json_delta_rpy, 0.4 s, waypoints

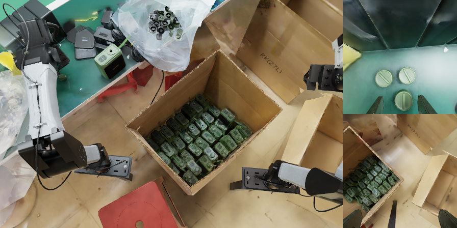R 267 -362 876, 47 -2 -88, 0 -100 2, 92. L 289 490 796, 37 45 -81, 76 -64 -2, 42. Camera -99 47 1487, 34 3 -94, 9 -100 0

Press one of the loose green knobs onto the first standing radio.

{"right": {"position": {"x": 0.1, "y": 0.0, "z": 0.2}}, "left": {"position": {"x": 2.2, "y": -1.2, "z": -11.3}, "rotation": {"roll": 0.2, "pitch": -0.5, "yaw": 2.6}}}
